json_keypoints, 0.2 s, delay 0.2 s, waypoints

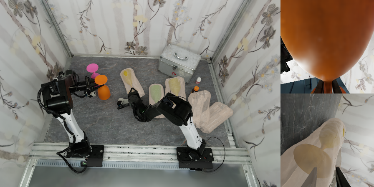R 377 55 69, 94 20 -28, 21 30 93, 30. L 368 247 153, 28 -95 -13, 96 29 -2, 14. Camera -190 9 951, 53 0 -85, 2 -100 1
{"right": {"points": [263.9, 31.0, 102.2, 371.4, 47.2, 45.6, 382.0, 62.1, 91.8]}, "left": {"points": [334.1, 361.2, 169.0, 384.5, 252.2, 153.0, 352.0, 242.4, 153.6]}}

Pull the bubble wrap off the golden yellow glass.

{"right": {"points": [268.1, 46.3, 149.8, 378.6, 66.8, 106.6, 382.9, 73.0, 125.1]}, "left": {"points": [335.2, 361.2, 146.0, 378.5, 250.1, 129.2, 359.4, 244.4, 129.4]}}
